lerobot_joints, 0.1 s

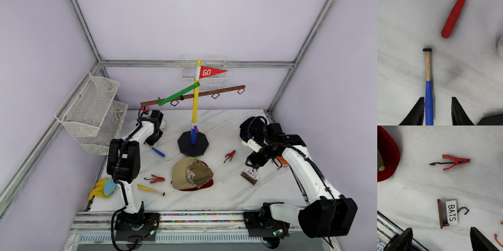R joints 2 71 64 -70 -14 -35, 239 -252 171, 21 24 -95, 64 -77 -5, 72. L joints -9 110 84 -50 -15 -62, 414 277 83, 27 21 -94, 79 -60 9, 35. Camera -130 74 885, 64 -2 -77, -1 -100 1
{"right_j1.pos": 2.3, "right_j2.pos": 70.6, "right_j3.pos": 64.5, "right_j4.pos": -69.9, "right_j5.pos": -13.6, "right_j6.pos": -35.2, "right_grip.pos": 78, "left_j1.pos": -9.1, "left_j2.pos": 109.7, "left_j3.pos": 83.7, "left_j4.pos": -50.0, "left_j5.pos": -15.0, "left_j6.pos": -61.9, "left_grip.pos": 38}

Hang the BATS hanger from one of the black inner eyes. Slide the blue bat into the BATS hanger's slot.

{"right_j1.pos": -3.5, "right_j2.pos": 74.4, "right_j3.pos": 62.5, "right_j4.pos": -75.7, "right_j5.pos": -10.8, "right_j6.pos": -46.6, "right_grip.pos": 79, "left_j1.pos": -8.6, "left_j2.pos": 112.0, "left_j3.pos": 85.8, "left_j4.pos": -54.2, "left_j5.pos": -18.1, "left_j6.pos": -61.7, "left_grip.pos": 36}
